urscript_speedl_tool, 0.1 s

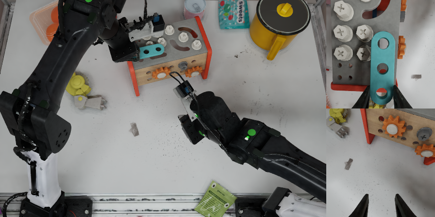R 71 727 236, -40 77 50, 79 1 62, 38. L -74 680 398, 32 94 10, 30 0 -95, 33. Camera 876, 1 94 33, 100 -1 0

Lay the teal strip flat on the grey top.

speedl(in_tool([0.000, 0.000, 0.000, 0.00, 0.00, 0.00]), a=5) # right
rq_move(150) # right
speedl(in_tool([-0.001, -0.004, -0.001, 0.00, 0.00, 0.00]), a=5) # left
rq_move(255) # left
